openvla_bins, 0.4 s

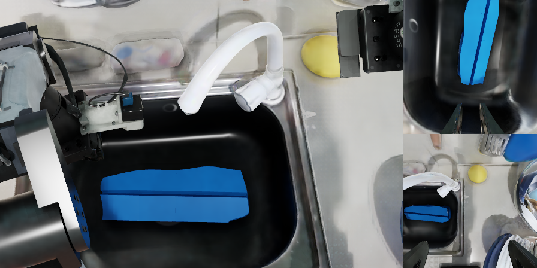R 208 -99 622, -3 -3 100, 100 -8 3, 92. L -164 24 846, 33 42 85, 18 85 -49, 22. Camera 971, 0 -45 -89

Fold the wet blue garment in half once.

128 128 128 128 128 128 255 124 127 127 131 128 127 62
